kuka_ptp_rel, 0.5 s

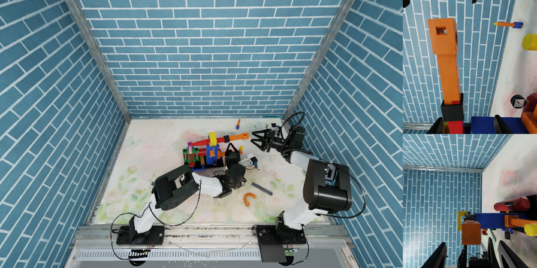R joints -13 93 49 23 -76 65, 389 -223 222, 43 90 -11, 2 -13 -99, 55. L joints -67 126 73 53 -66 86, 344 -107 188, 100 -2 0, 0 -9 -100, 53. Camera -123 35 861, 64 0 -77, 0 -100 -1

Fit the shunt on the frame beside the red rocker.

R: PTP_REL {A1 -1.49, A2 -0.31, A3 0.29, A4 -2.90, A5 -1.33, A6 -2.46}
R: GRIP(55.6)
L: PTP_REL {A1 -0.08, A2 0.22, A3 0.06, A4 0.17, A5 -0.14, A6 -0.07}
L: GRIP(53.9)
